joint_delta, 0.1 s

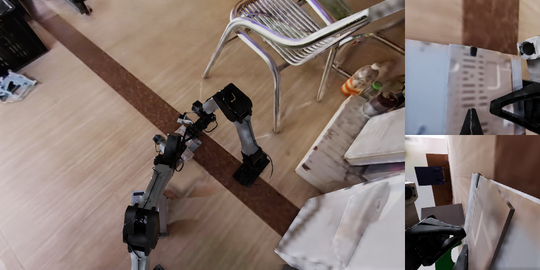R joints -7 122 59 -35 -75 -9, 327 -214 36, 8 96 -26, 0 -26 -97, 18. L joints -58 136 109 -26 -4 -64, 324 -167 50, 38 -47 -80, 0 -86 51, 0. Camera -18 32 971, 29 -32 -90, -74 -67 0

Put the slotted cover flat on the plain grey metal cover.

R501496505479508504482 L499503491479512502501
